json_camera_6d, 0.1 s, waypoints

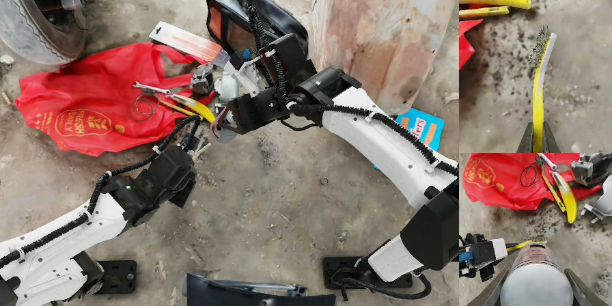R 6 -73 725, -67 17 72, 65 -34 68, 57. L -108 49 807, 23 -16 96, 86 49 -12, 9. Camera 834, 4 -29 -96
{"right": {"position": [0.006, -0.073, 0.725], "rotation": [-0.363, -0.924, -0.122, 0.646, -0.344, 0.682], "gripper": 0.057}, "left": {"position": [-0.108, 0.049, 0.807], "rotation": [0.448, -0.859, -0.250, 0.865, 0.487, -0.124], "gripper": 0.009}}

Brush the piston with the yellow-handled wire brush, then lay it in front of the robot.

{"right": {"position": [0.008, -0.068, 0.733], "rotation": [-0.379, -0.923, -0.075, 0.658, -0.325, 0.680], "gripper": 0.017}, "left": {"position": [-0.061, 0.053, 0.744], "rotation": [0.484, -0.800, -0.355, 0.776, 0.580, -0.248], "gripper": 0.000}}
